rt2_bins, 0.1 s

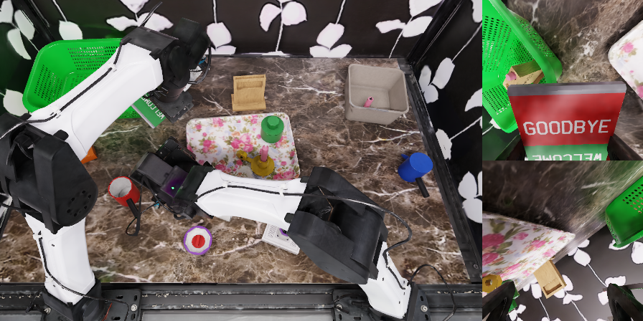R 334 115 90, 81 5 -58, 36 74 57, 92. L 437 180 166, 37 36 -86, -55 -65 -52, 75. Camera -3 -2 719, 45 -1 -89, 0 -100 1

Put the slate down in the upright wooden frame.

0 128 128 128 128 129 128 0 125 118 124 127 123 129 80
